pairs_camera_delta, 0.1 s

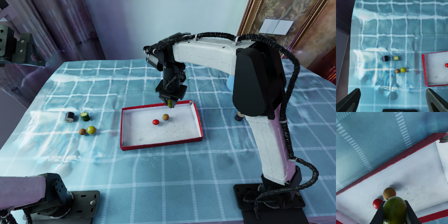R 12 -32 625, -1 62 79, 92 30 -23, 25. L -361 -122 379, -4 15 99, 100 -2 4, 94. Camera 551, 1 -61 -80

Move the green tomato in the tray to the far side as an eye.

R: position x=-1 y=+0 z=+1 rotation rx=+0.2 ry=+0.0 rz=+0.1 grip=-2 | L: position x=+0 y=+0 z=+0
